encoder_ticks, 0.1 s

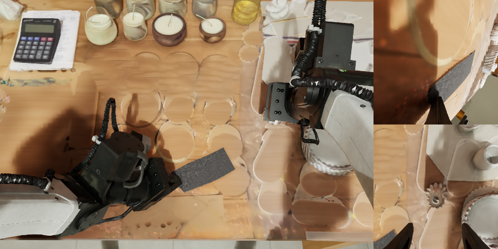R joints -7 84 55 -33 0 0, 344 -262 111, 46 -6 -89, -13 -99 0, 62. L joints -40 95 23 25 20 -70, 222 -40 12, 28 -68 -68, 26 -63 73, 0. Camera 34 -65 626, 47 0 -88, 0 -100 0
1970,3004,2668,1672,2051,2051,62,1594,3130,2313,2337,2280,1247,0

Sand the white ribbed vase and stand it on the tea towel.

1970,3107,2653,1810,2050,2052,62,1595,3136,2312,2304,2273,1246,0
